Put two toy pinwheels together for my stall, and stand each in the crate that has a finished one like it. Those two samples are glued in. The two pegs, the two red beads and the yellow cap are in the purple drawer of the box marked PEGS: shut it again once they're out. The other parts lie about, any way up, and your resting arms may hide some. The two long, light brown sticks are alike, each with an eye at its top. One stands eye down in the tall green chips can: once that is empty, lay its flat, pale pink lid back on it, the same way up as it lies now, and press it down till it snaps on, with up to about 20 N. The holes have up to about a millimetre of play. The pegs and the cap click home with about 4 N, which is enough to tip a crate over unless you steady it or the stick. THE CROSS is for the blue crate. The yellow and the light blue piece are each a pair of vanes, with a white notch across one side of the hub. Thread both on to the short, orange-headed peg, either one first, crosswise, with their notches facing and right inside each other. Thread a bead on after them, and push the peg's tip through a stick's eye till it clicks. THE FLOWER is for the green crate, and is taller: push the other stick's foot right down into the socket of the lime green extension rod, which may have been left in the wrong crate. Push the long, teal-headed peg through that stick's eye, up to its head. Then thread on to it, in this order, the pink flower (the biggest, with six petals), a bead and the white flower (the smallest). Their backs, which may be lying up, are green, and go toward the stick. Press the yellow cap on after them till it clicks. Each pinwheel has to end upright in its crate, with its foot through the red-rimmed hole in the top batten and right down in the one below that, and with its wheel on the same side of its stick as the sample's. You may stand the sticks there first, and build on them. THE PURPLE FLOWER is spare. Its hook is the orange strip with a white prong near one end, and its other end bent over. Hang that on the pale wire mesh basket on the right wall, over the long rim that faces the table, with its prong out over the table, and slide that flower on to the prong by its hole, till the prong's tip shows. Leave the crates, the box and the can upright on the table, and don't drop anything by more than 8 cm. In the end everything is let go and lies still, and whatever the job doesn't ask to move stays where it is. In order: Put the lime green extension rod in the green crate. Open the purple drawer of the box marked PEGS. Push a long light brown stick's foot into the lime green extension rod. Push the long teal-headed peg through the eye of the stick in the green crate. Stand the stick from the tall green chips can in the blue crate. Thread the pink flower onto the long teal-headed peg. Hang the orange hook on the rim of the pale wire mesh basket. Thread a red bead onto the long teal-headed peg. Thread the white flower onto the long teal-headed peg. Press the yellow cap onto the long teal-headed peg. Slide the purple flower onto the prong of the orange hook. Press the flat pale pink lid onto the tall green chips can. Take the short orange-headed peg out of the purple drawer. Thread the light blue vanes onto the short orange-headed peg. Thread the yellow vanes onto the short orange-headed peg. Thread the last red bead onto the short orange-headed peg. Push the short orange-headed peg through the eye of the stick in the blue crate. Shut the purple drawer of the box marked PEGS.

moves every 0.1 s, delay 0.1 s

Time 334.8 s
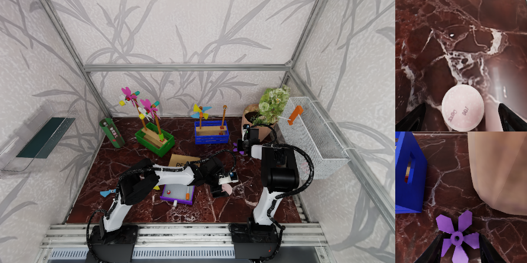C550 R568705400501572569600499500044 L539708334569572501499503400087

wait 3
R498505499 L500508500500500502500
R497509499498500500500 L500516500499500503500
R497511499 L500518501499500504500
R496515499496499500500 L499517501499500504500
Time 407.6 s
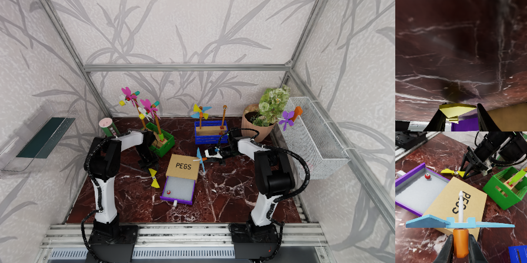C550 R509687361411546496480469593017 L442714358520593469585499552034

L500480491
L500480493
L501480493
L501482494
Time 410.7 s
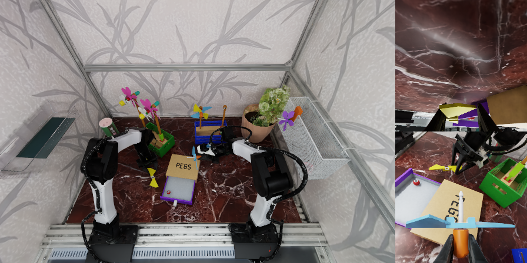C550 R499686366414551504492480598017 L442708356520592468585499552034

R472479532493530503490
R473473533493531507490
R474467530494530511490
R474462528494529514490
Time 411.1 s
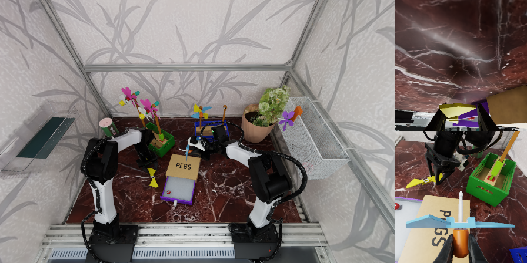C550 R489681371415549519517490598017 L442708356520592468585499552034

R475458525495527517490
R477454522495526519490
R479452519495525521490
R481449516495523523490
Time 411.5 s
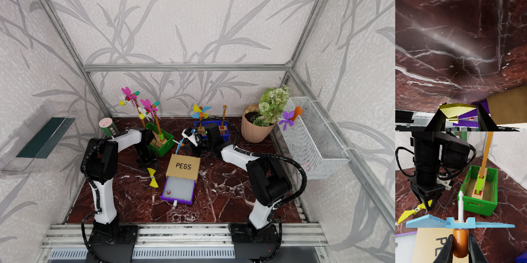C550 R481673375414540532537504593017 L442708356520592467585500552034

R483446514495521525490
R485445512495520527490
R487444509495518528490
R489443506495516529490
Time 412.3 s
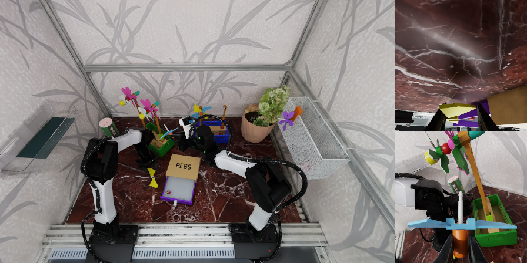C550 R468651374412510547547542578017 L442708355520592467585500552034

R501441496494509532490
R502441494494508532490
R505441492494507533490
R506441490494506533490
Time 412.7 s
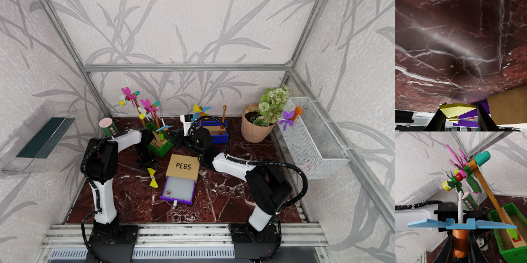C550 R465640371413494550536561570017 L442708355520592467585500552034

R509443489493505533490
R511444488493504533490
R513445487493503533490
R515447486493501533490
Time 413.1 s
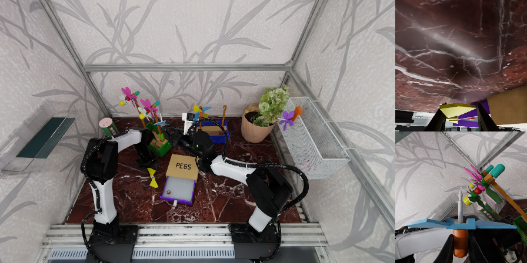C550 R464629367417478551519575563017 L442708355520592467585500552034

R517449485492500533490
R518450485492499533490
R520451483492499533490
R521452483492498533490
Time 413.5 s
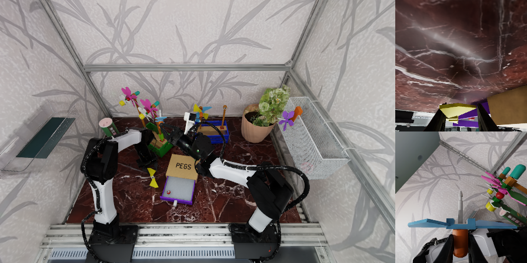C550 R464619362421463550496584555017 L442708355520592467585500552034

R520461488495500526490
R519470494498502519490
R517478498500504513490
R515483499501505510490
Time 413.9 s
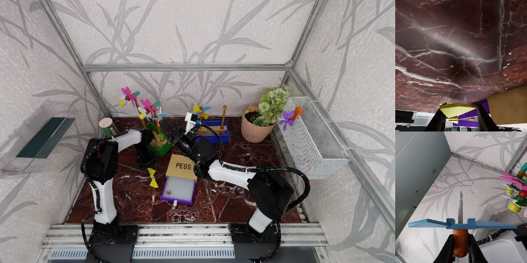C550 R465613359426454550481585549017 L442708355520592467585500552034

R514485499502505508490
R513486499502505507490
R511487498502504506490
R508490498501503504490
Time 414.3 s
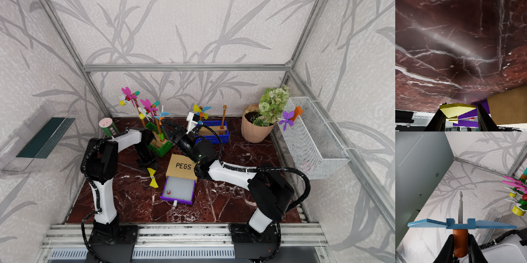C550 R468610359430450551478583551017 L442708355520592467585500552034

R504495499
hold
R499503501
R498504501
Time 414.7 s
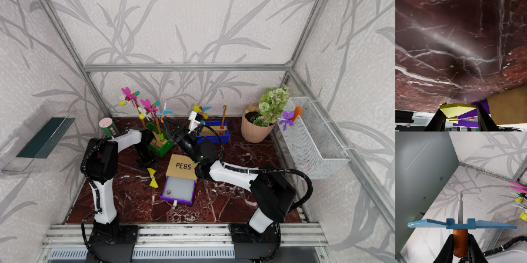C550 R470608359433448552476582552017 L442708355520592467585500552034

R498504501
R498503501
R498503501
R498503501
R498503501
R498503501
R499503501
R499502501
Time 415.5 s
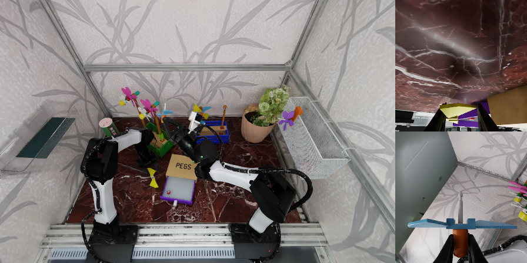C550 R469608359432448552477583551017 L442708355520592467585500552034

hold
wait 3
L504481493508497499490
L508463485515494497490
L511448481523492495490
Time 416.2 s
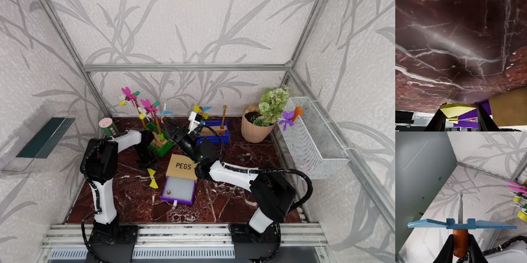C550 R469609359432449553477583551017 L442708351520593468585500553034

L514438488530491493490
L513445494532491492490
L511456496529492492490
L508463502528493492490
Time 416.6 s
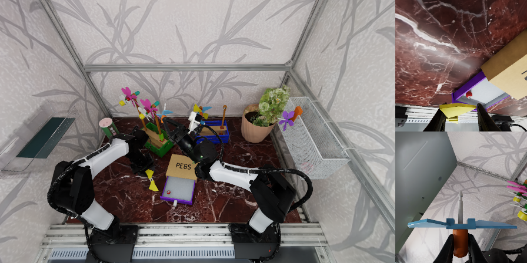C550 R469609359432449553477583551017 L445690344528596497581478554034

L507463507529494492490
L506462515531495493490
L506459519533496494490
L505457525534497495490
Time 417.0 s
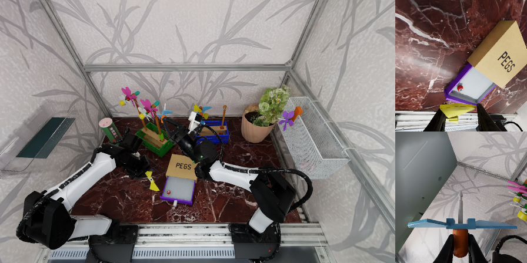C550 R469609359432449553477583551017 L446681343533592521578460549034

L504455529534498496490
L503450534534498498490
L503446537535498499490
L503440539536498501490
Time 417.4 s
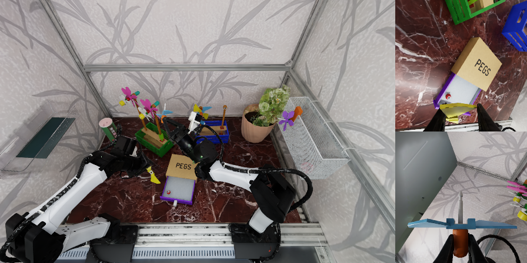C550 R469609359432449553477583551017 L446671348534583544577448538034

L502433542538497501490
L502423543539496500490
L502433536532497498490
L502427534533497497490
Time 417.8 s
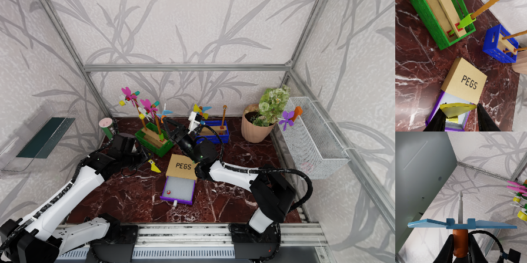C550 R469609359432449553477583551017 L447660356531571563578443526034

L502421533534496495490
L502430526530497495490
L503420527533497492490
L504414526534497489490
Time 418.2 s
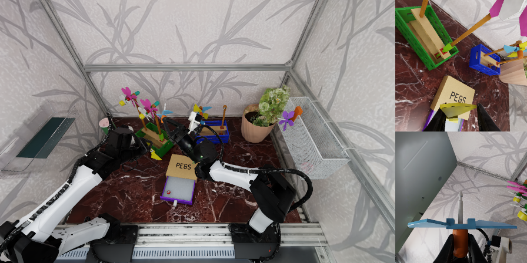C550 R469609359432449553477583551017 L447650362530558576578439517034

L503423521529497490490
L504415522532497488490
L504412521532498484490
L503424516528499486490
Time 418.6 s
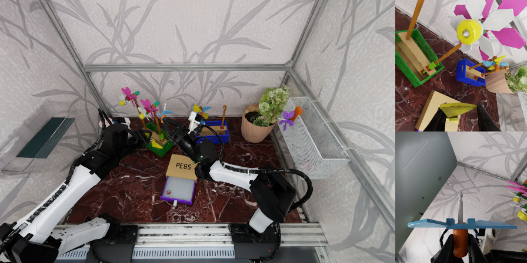C550 R469609359432449553477583551017 L449637368532541585573432506034

L504418515529500483490
L505416514529503480490
L504426511525502482490
L505421510526504480490
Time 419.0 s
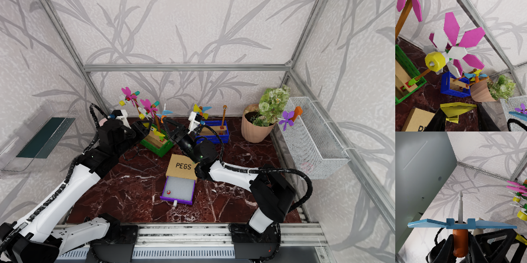C550 R469609359432449553477583551017 L450626373535524590565424495034

L507419506527507478490
L504427504524506482490
L504424501525508480490
L508420497527511480490
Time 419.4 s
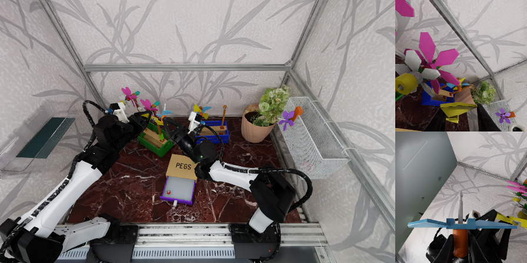C550 R469609359432449553477583551017 L453617376542509590554417484034

L506428495525509482490
L508425492526511482490
L510433488525510484490
L512440487523509486490
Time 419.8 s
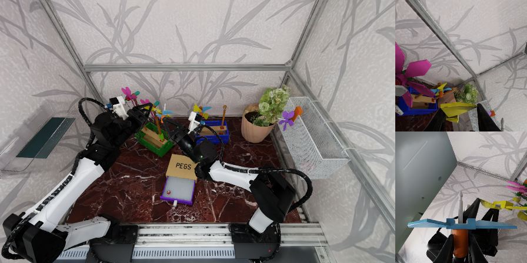C550 R469609359432449553477583551017 L456607378549493587541414470034

L511448485521507489490
L510454484518505490490
L510459484516505492490
L508464486515504492490
